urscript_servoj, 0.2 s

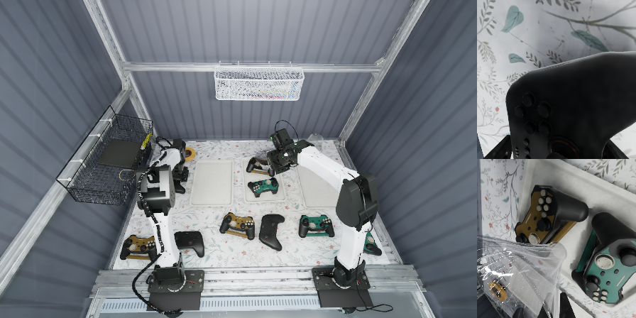R joints 27 113 98 -46 2 93, 438 -85 152, 43 20 -88, -81 -35 -47, 5. L joints 4 124 94 -52 -20 6, 437 393 50, 11 35 -93, 2 -94 -35, 73. Camera -118 78 867, 64 -1 -77, -2 -100 0
servoj([0.4768, 1.9733, 1.7044, -0.8055, 0.0331, 1.6250]) # right
rq_move(241) # right
servoj([0.0718, 2.1617, 1.6430, -0.9060, -0.3448, 0.0994]) # left
rq_move(59) # left

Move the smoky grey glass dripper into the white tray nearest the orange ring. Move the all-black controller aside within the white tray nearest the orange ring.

servoj([0.5476, 2.0256, 1.8066, -0.8333, 0.0485, 1.6257]) # right
rq_move(255) # right
servoj([0.0801, 2.1028, 1.6096, -0.8284, -0.3197, 0.1543]) # left
rq_move(170) # left
